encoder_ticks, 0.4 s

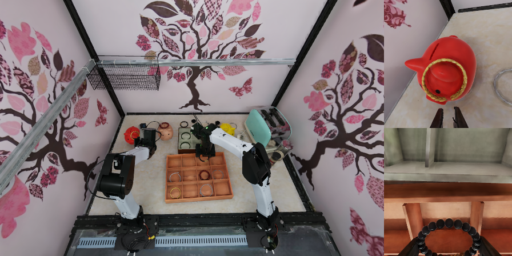R joints 40 122 106 -70 0 38, 327 -33 80, 4 3 -100, 3 -100 -3, 62. L joints -8 100 52 7 -42 -2, 436 365 102, 64 60 -48, 44 -80 -42, 13. Camera -123 47 883, 64 -1 -77, -1 -100 0
2500,3438,3250,1252,2046,2479,62,1955,3188,2643,2131,1572,2023,13

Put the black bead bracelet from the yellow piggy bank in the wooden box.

2503,3435,3254,1241,2043,2482,21,1958,3180,2654,2144,1567,2015,12
